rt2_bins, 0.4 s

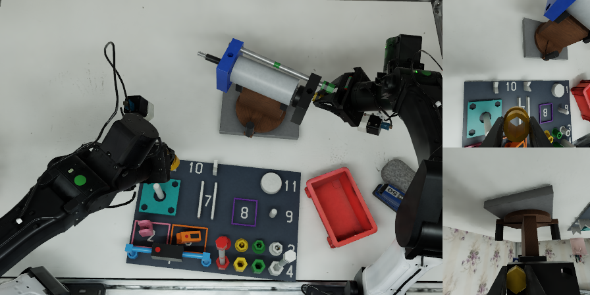R 403 -235 123, 28 65 -71, -91 41 1, 17. L 259 82 170, 48 -37 -80, -8 -92 38, 25. Camera -23 -23 990, 34 0 -94, 1 -100 1

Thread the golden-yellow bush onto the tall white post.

0 128 128 128 128 128 128 255 109 130 123 158 111 124 255
